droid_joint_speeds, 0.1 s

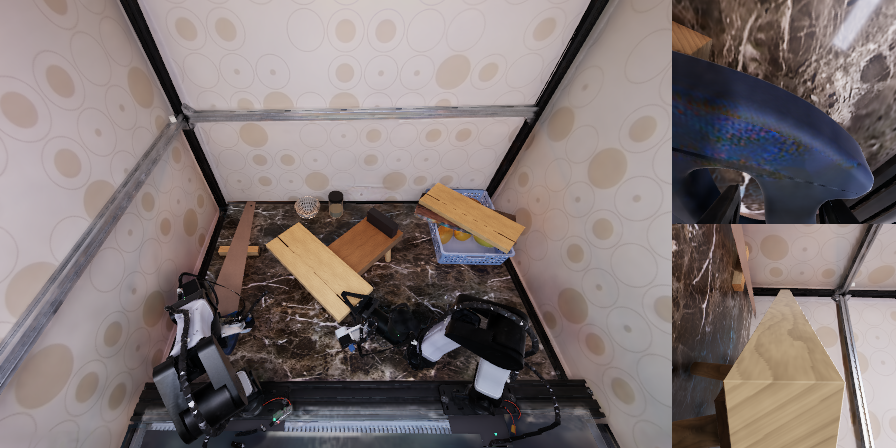R joints 59 105 24 82 9 -91, 236 47 139, 63 77 0, -1 1 100, 19. L joints 32 73 38 -54 -12 99, 138 431 49, -8 17 -98, -91 -41 1, 47. Camera -121 74 891, 65 0 -76, -1 -100 -1

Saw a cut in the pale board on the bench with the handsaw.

[-0.01, -0.01, -0.01, 0.01, -0.01, 0.00, 1.00, 0.02, 0.03, -0.10, 0.13, 0.00, 0.02, 0.51]
